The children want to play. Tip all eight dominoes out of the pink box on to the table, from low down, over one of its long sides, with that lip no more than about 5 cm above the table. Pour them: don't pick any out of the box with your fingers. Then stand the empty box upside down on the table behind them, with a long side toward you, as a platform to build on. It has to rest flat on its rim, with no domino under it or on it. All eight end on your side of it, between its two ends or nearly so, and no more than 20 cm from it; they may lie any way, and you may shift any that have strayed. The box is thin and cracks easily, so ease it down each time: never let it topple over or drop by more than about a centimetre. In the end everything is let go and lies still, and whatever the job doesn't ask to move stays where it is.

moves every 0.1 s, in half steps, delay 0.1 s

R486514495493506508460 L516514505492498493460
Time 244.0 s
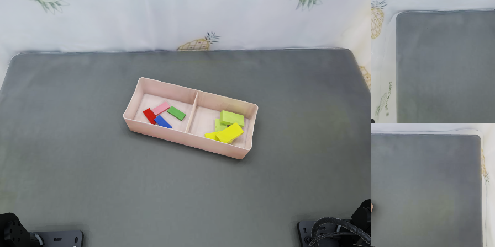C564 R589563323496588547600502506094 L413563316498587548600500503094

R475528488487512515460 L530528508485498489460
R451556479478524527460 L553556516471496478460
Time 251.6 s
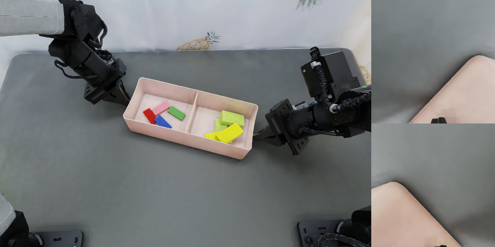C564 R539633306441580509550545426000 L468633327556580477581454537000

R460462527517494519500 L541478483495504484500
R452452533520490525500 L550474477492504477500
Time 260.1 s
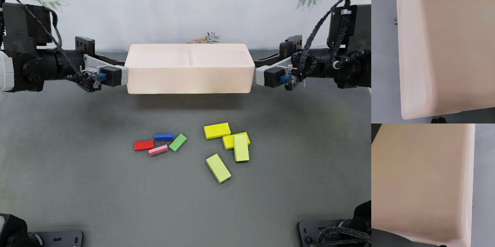C564 R538615346421548539481422559000 L465616343574550545489576436000

R437478454503468520500 L567478491517530487500
R437478454503468520500 L567478491517530487500
R437478448517470515500 L567476485531530492500
R438478444531470512500 L570472479546528497500
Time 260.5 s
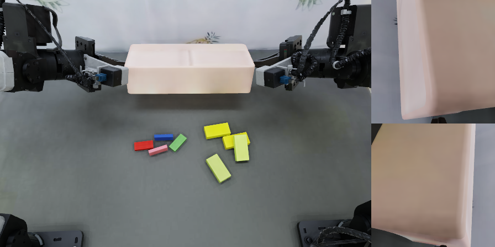C564 R538615346421548539481421559000 L465616343574550546488576436000

R440496440534470508500 L570486475548528499500
R442500446534470508500 L570486479550528499500
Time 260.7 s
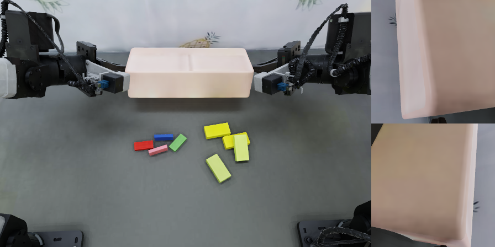C564 R538619344423549540479421557000 L465619341572551547486577438000

R441492458535470510500 L569484491550528499500
R439494460535470510500 L569490493546528497500
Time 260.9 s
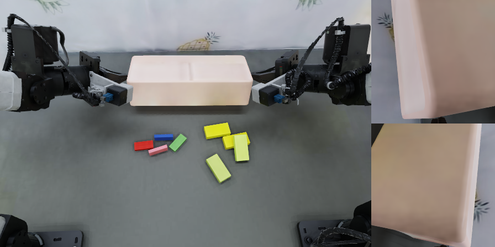C564 R538622342424550542477419554000 L465622339570551549483579441000

R438488462527470514500 L568482497538528495500
R437496458527470512500 L569492493538528495500
